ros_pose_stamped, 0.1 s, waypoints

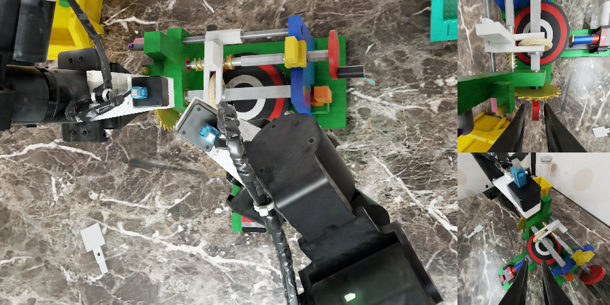R 351 -30 177, 46 68 -58, 83 -56 0, 22. L 406 123 124, 14 -30 -94, -99 -1 -15, 28. Camera 299 -189 692, 7 32 -95, 3 -95 -32
right_pose: {position: {x: 0.3506, y: -0.0300, z: 0.1768}, orientation: {x: -0.783, y: -0.418, z: -0.407, w: 0.217}}
right_gripper: {position: 0.0216}
left_pose: {position: {x: 0.4065, y: 0.1228, z: 0.1237}, orientation: {x: 0.692, y: -0.702, z: 0.162, w: 0.056}}
left_gripper: {position: 0.0285}

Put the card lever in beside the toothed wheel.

right_pose: {position: {x: 0.3504, y: -0.0295, z: 0.1767}, orientation: {x: -0.781, y: -0.420, z: -0.408, w: 0.215}}
right_gripper: {position: 0.0231}
left_pose: {position: {x: 0.4062, y: 0.1328, z: 0.1437}, orientation: {x: 0.693, y: -0.701, z: 0.158, w: 0.059}}
left_gripper: {position: 0.0294}
